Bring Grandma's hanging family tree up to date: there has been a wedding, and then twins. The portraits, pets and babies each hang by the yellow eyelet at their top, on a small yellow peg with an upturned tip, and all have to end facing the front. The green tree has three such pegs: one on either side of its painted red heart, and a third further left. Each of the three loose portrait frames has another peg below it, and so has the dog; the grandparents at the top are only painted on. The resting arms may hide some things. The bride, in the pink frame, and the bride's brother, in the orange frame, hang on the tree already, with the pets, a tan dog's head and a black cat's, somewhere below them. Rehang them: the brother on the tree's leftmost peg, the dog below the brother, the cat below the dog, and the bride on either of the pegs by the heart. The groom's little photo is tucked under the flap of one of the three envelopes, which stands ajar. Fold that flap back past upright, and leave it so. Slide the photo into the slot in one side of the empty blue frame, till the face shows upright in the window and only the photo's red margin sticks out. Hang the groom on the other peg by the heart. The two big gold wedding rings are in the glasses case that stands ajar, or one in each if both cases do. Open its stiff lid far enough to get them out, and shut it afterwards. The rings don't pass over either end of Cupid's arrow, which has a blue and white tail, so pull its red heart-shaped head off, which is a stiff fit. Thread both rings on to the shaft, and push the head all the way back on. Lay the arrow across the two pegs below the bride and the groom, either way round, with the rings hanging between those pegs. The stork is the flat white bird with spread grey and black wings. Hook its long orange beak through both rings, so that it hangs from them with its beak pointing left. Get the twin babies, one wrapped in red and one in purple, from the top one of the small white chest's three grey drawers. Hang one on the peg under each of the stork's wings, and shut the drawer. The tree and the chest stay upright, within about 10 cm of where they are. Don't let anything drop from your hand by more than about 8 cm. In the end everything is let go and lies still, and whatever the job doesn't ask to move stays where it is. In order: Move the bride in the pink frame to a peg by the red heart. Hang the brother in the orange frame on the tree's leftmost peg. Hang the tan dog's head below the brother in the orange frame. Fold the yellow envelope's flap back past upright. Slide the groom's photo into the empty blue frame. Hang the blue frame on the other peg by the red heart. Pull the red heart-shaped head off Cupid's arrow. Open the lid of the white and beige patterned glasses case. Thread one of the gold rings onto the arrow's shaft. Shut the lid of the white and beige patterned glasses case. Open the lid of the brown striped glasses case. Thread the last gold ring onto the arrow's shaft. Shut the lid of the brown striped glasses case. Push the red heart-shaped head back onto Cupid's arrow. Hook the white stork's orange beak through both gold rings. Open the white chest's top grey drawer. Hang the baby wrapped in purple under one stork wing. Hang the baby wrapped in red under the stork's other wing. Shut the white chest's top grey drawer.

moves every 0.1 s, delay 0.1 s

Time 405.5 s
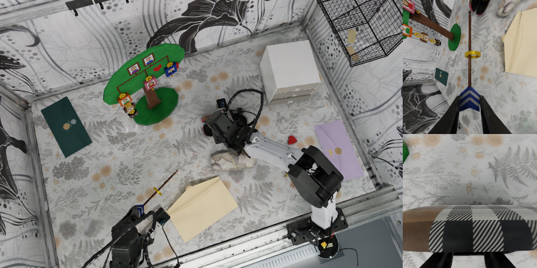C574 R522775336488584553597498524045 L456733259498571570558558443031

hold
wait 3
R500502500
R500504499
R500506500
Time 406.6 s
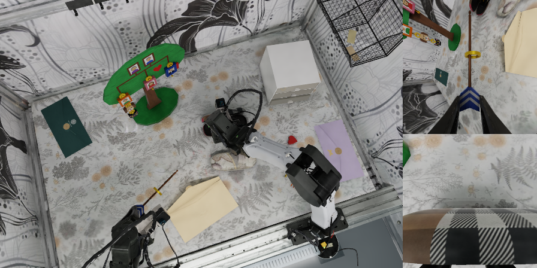C574 R521776337487583554597499524045 L456733259498571570558558443031

R503504497
R503504497
R503504497
R503504497
R503504497
R503504497
R503504497
R503504497
R503503498
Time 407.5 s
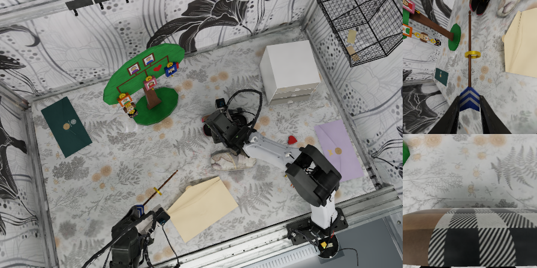C574 R521777337487583554597499524045 L456733259498571570558558443031

R501501499
hold
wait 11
R501501499500500500460
R501501499500500500460
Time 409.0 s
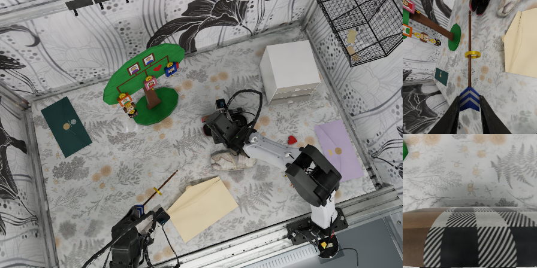C574 R522777337488584553597499524045 L456733259498571570558558443031

R503501499500500499471
R503501499500500499471
R503501499500500499471
R503501499
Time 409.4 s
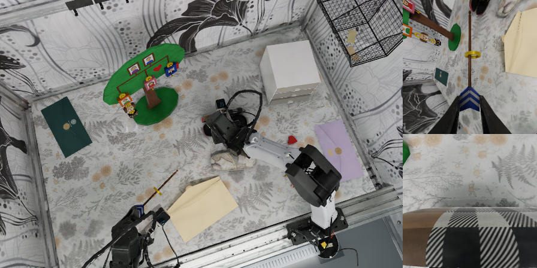C574 R521777337487583554597500524031 L456733259498571570558558443031

R503501499
R503501499
R502501499
R503501499
R503501499
R503501499
R502501499
R503493498
R503486497
R505477491
R506468485
R507460480
